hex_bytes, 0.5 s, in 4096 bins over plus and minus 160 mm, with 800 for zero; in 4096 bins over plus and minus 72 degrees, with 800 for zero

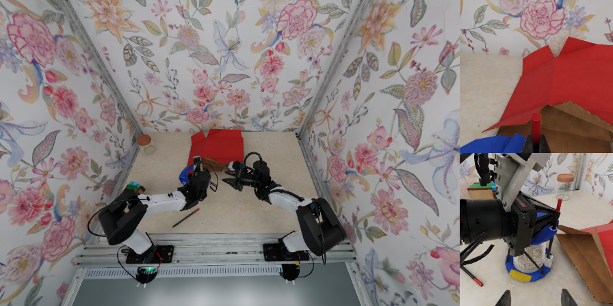R -19 701 417, -93 23 29, 30 1 95, 41. L -160 718 491, -18 21 96, 98 3 18, 6. Camera 881, 0 78 63, 100 0 0

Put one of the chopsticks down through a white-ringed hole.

80080080080080080092D8028067FD8008007FCC82
